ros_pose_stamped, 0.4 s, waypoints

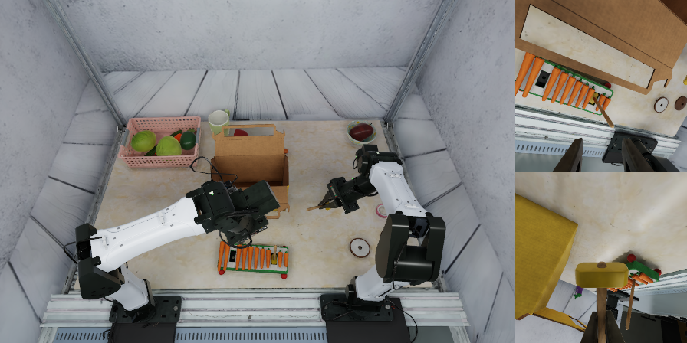R 262 -219 156, -1 63 -78, -89 -36 -28, 7. L 160 -12 237, 26 -22 -94, 39 -86 32, 35. Camera -140 -36 950, 55 1 -83, 0 -100 -2
right_pose: {position: {x: 0.2616, y: -0.2190, z: 0.1562}, orientation: {x: -0.806, y: 0.489, z: 0.180, w: 0.281}}
right_gripper: {position: 0.0065}
left_pose: {position: {x: 0.1602, y: -0.0122, z: 0.2370}, orientation: {x: 0.960, y: 0.220, z: 0.104, w: 0.141}}
left_gripper: {position: 0.0353}

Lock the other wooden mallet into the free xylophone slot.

right_pose: {position: {x: 0.2178, y: -0.1709, z: 0.1682}, orientation: {x: -0.726, y: 0.550, z: 0.298, w: 0.286}}
right_gripper: {position: 0.0000}
left_pose: {position: {x: 0.1700, y: -0.0722, z: 0.2570}, orientation: {x: 0.935, y: 0.183, z: 0.228, w: 0.200}}
left_gripper: {position: 0.0359}
